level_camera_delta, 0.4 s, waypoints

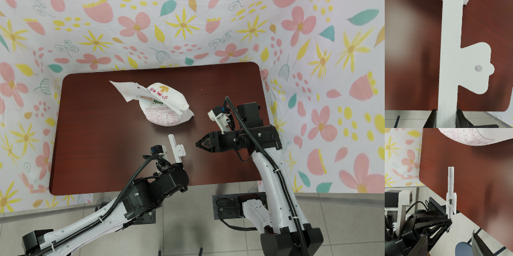R 32 674 155, -80 60 5, 59 77 24, 45. L -57 750 86, 29 80 52, 85 -47 26, 18. Camera 909, -1 95 30, 100 1 0

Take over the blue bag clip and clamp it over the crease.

R465497504502500500499 L527460519505483479482
